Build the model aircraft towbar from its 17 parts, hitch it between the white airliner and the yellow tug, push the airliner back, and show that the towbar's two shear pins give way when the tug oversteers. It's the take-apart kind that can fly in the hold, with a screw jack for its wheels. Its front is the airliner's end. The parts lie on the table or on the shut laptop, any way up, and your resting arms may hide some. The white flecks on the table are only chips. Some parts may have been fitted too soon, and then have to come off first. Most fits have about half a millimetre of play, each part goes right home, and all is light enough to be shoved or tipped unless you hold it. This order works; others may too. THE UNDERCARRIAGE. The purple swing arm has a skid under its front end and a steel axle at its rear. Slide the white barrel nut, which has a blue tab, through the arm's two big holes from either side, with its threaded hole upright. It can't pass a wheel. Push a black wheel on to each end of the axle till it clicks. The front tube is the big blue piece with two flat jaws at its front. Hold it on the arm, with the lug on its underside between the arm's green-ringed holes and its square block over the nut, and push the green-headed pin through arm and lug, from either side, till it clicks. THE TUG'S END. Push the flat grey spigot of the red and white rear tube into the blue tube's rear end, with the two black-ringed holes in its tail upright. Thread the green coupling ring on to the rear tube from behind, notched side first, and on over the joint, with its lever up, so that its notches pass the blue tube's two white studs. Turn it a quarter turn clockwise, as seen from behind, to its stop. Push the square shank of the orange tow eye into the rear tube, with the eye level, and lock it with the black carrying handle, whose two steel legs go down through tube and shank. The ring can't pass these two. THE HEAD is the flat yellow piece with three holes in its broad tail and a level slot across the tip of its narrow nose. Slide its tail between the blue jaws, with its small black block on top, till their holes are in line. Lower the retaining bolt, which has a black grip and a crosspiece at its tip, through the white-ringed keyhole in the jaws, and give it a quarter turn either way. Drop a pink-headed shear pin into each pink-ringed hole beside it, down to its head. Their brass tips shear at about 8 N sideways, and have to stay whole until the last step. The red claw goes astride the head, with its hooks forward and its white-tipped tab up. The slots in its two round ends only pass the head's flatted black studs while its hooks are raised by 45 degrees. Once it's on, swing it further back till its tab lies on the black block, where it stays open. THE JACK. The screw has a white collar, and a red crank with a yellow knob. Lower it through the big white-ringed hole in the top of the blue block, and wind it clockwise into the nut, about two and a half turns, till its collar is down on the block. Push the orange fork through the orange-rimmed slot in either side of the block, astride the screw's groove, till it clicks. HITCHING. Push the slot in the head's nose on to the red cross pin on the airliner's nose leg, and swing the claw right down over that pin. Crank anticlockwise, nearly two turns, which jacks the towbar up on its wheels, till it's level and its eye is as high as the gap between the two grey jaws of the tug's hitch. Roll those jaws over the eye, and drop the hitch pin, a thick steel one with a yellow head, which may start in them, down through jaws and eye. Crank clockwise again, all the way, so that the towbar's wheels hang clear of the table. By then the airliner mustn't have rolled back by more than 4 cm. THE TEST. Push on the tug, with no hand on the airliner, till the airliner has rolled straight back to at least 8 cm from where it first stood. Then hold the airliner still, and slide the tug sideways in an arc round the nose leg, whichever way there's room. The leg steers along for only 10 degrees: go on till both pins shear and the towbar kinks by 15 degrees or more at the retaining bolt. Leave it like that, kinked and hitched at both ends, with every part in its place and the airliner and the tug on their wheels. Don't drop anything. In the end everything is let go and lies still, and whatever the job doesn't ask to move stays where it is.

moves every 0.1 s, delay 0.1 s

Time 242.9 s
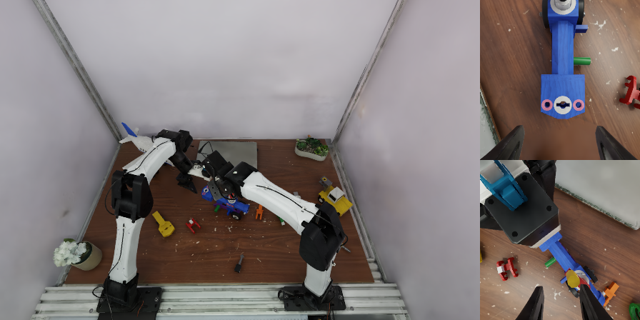C551 R484679362477586546588499547037 L461701376547586479458500409075

R506496505497497500500 L501501497
R506496504497498500500 L501502499
R505495503
R503494501
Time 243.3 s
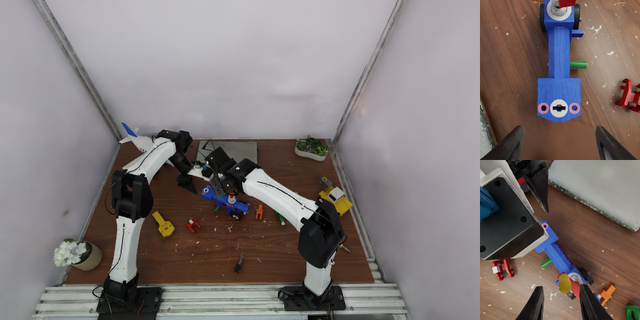C551 R485680364476587544587499549037 L462701376547585477458499409075

R502494499
R502494498
R502494498
R502494498
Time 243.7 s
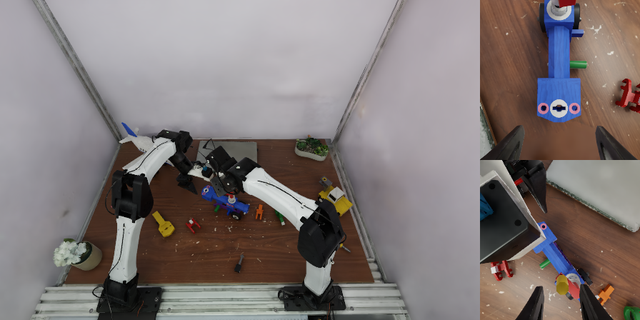C551 R486680364476587544587499549037 L462701376547585477458499409075

R502494499
R501496499
R501498499
hold
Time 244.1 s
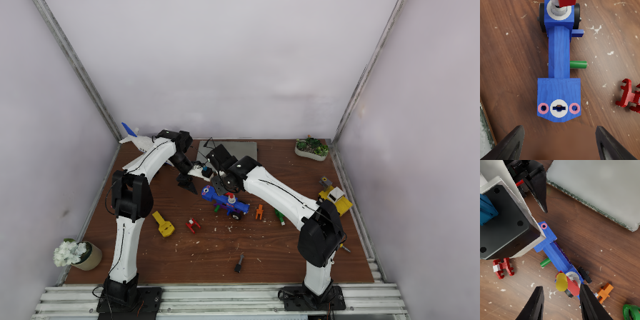C551 R486678364476587543587500549037 L462701376547585477458499409075

hold
hold
hold
R500498501
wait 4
L504507501502500500500
L508513502504500500500
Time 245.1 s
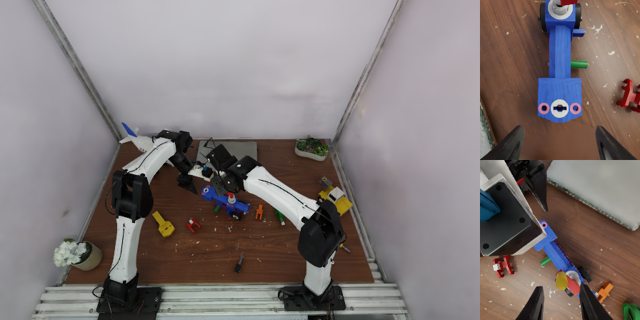C551 R486678364476587542587500549037 L462701376547585477458499409075

L509513503505500500500
L510507504506500500500
L509501505506500500500
L507499504505500500500
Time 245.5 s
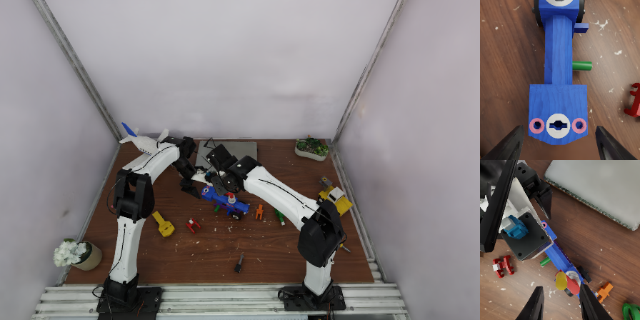C551 R486678364476587542587500549037 L464709375546585476458497409075

L505497503505500500500
L503495502505500500500
L503495500504500500500
L503493500503501500500
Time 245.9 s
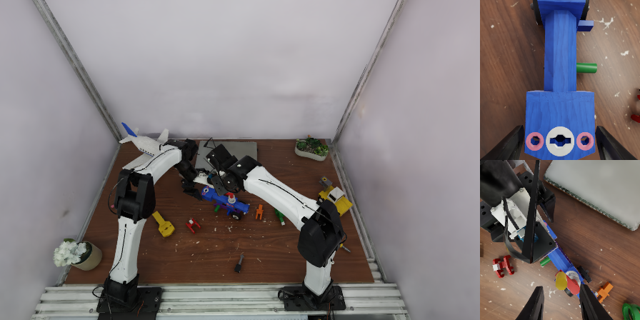C551 R486678364476587542587500549037 L465712374546586476459497409075

L504492499503501500500
L503491499503501500500
L502491500503501500500
L501490501504500500500
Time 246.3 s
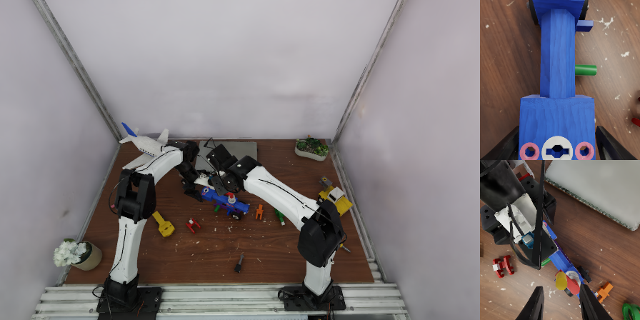C551 R486678364476587542587500549037 L466713373546586476458496409075

L501489502504500500500
L501489502504500500500
L501486503504501499500
L501487503504501499500
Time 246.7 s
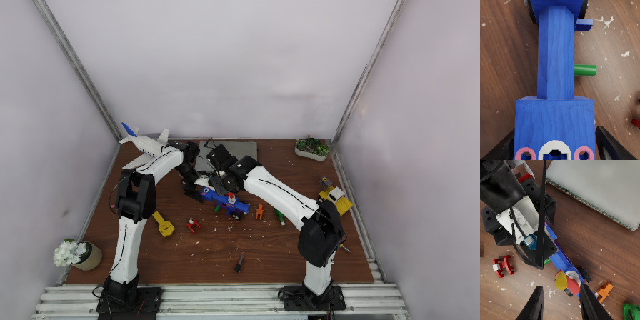C551 R486678364476587542587500549037 L466714373545586475458496409075

L501487503504500499463
L501489503503500499463
L501493502502500499481
L501496501501500499487
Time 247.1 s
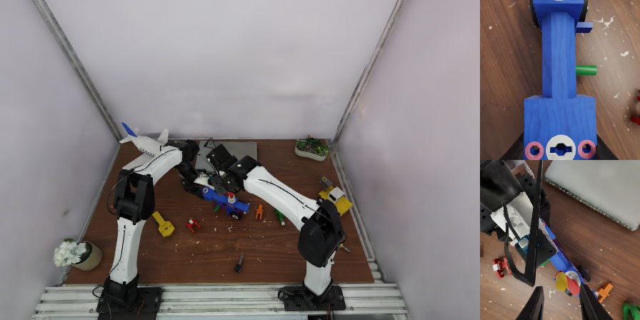C551 R486678364476587542587500549037 L465711373545587478458498409052

L502496501500500498487
L502497501500500498487
L502497501
L502497500
L502497500
L502497500
L502497500
L502498499
L502499499
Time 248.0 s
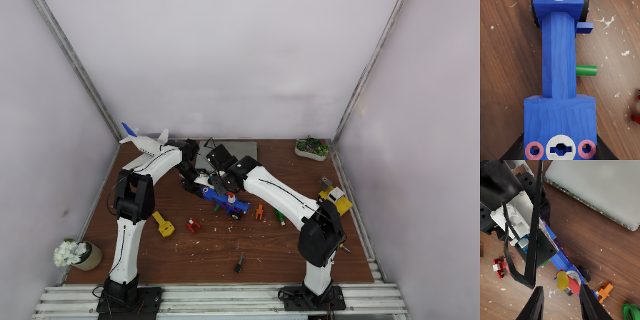C551 R486678364476587543587500549037 L465711374545587478458499409052

L502499499
hold
hold
hold
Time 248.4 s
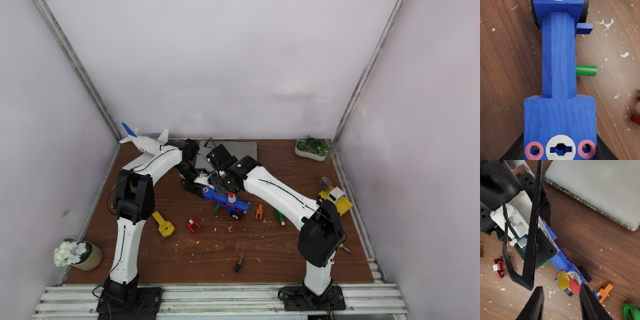C551 R486678364476587543587500549037 L466710374546586478458499409052

hold
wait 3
R499505502501500501500 L499497499
R498509504 L499495498
R498513505501499501500 L499493498
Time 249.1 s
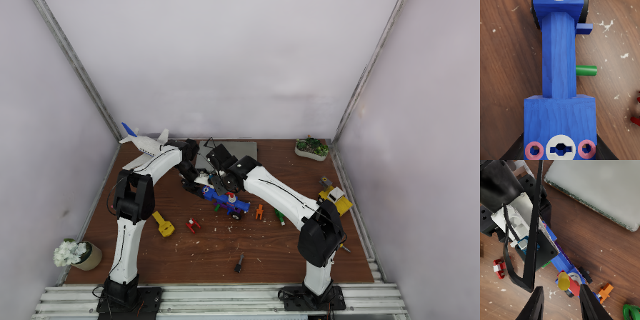C551 R486678364475587543587500549037 L466710374546586478458499409052

R500515503 L499493498499500501490
R501516500 L499493499
R502516498 L499494499
R503518496498500498500 L499496500500500501490
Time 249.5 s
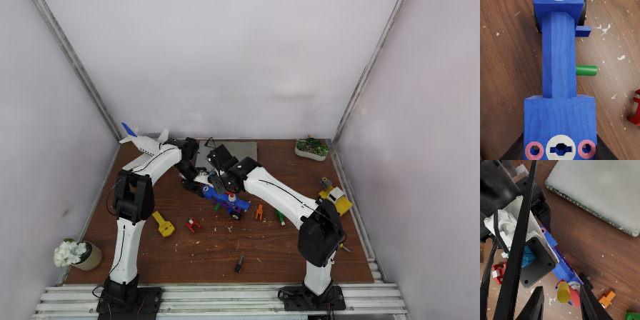C551 R485680366474585545587501550037 L466708374546586478458499409052

R504518495497500497500 L499497500
R504514495498500497500 L499497500
R503512496 L499498500
R503512496
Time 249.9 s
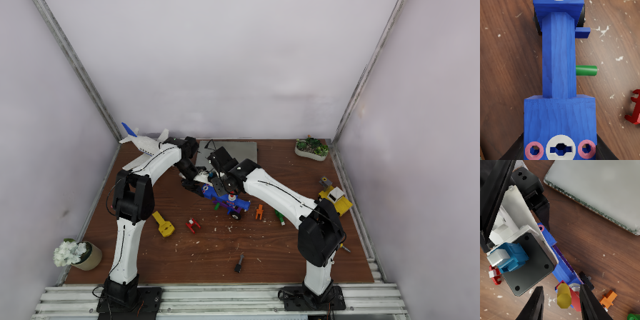C551 R485682366474586544587500550037 L466707374546586478458499409052

R503511496
R503511495
R503511495498500498500
R503508496
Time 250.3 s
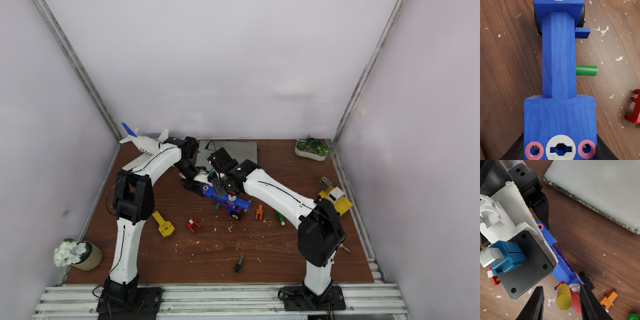C551 R486684365475587543587500550037 L466707374546586478458499409052

R501504498499500499476
R500501500500500500476
R500500500500500500487
hold
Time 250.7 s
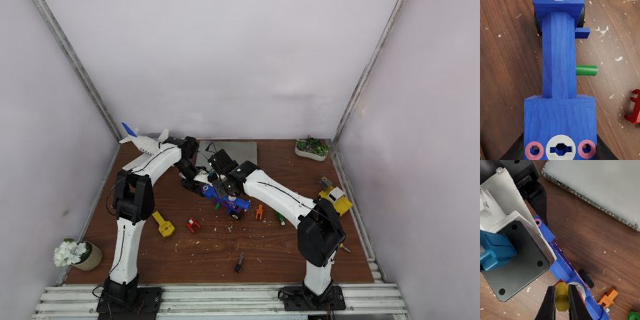C551 R486685365476587543587500550014 L466707374546586478458499409052

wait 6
R504500506
R508500512
R512500514
R517500515
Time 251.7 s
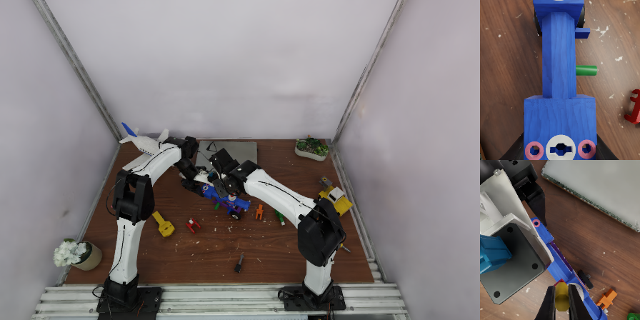C551 R487684366475587543587500550014 L466707373546586478458499409052

R519501509
R519501503 L498501501
R518499496
R519498492
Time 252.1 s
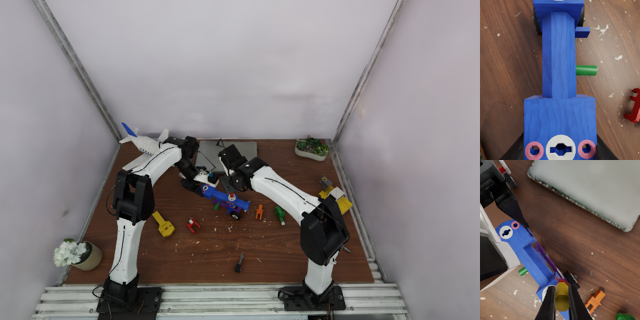C551 R495685369477587543587499549014 L466707373545587478458499409052

R515498486
R510498483
R505497481
R502497481
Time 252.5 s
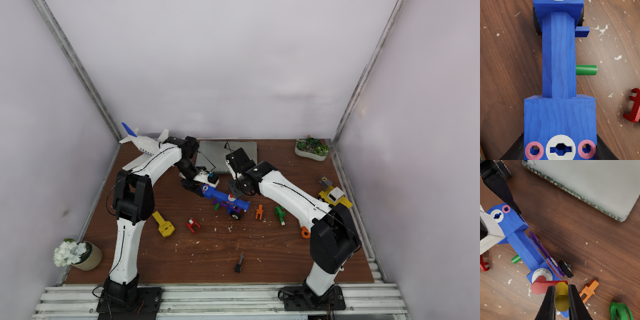C551 R499685365477588542587499549014 L466707373545587478458499409052

R496497480
R492498479
R487498483
R483498485
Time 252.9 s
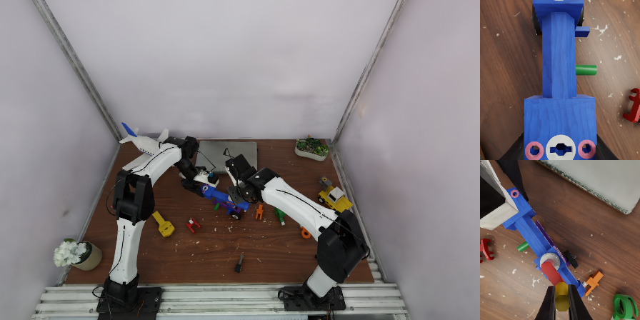C551 R498686358476588542586499551014 L466707373545587478458499409052

R480498491
R478498495
R477499502
R475499508 L501500502
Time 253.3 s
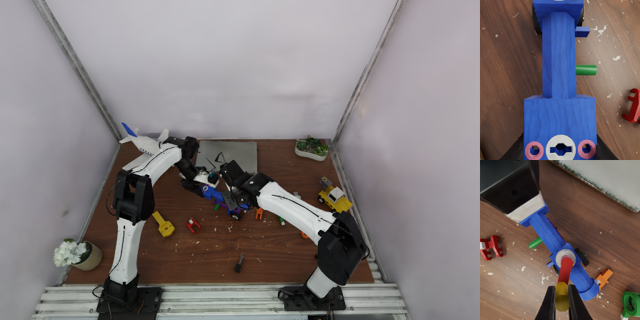C551 R494686355476588542586499551014 L466707373545586477457498410052

R477497515 L501500502
R481497519
R486498522
R490498525
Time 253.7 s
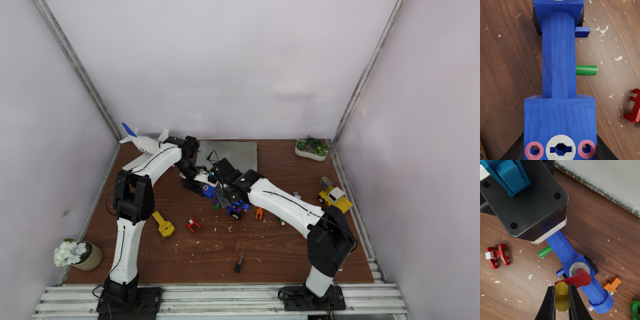C551 R488686358475588542586500551014 L466706374545586478458499409052

R496499525
R500499526
R507499524
R512500524
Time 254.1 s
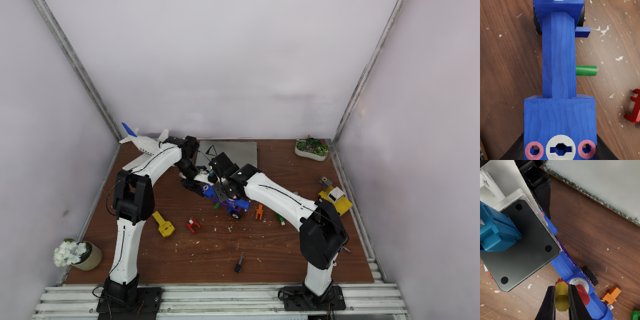C551 R487686363475587542586501551014 L466706374545586478458499409052

R517500519
R520501515 L499502499
R520501506 L498502500
R520501499 L498502499
